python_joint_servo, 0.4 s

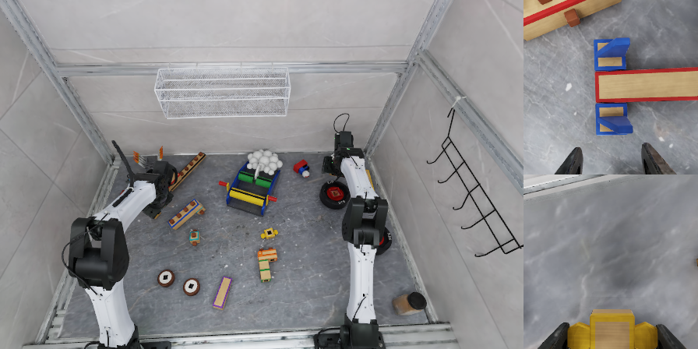R joints -5 148 137 -51 5 7, 606 -377 55, 46 -13 -88, -25 -97 1, 63. L joints -8 118 92 -52 -24 -62, 443 314 71, 24 38 -89, 84 -54 0, 45. Camera -67 -30 912, 61 -4 -79, -5 -100 2
right.servo_j([-0.093, 2.574, 2.393, -0.892, 0.079, 0.131])
right.gripper.move(0.063)
left.servo_j([-0.143, 2.052, 1.603, -0.915, -0.418, -1.090])
left.gripper.move(0.045)

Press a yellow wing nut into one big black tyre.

right.servo_j([-0.076, 2.197, 1.900, -0.749, 0.043, 0.079])
right.gripper.move(0.022)
left.gripper.move(0.046)
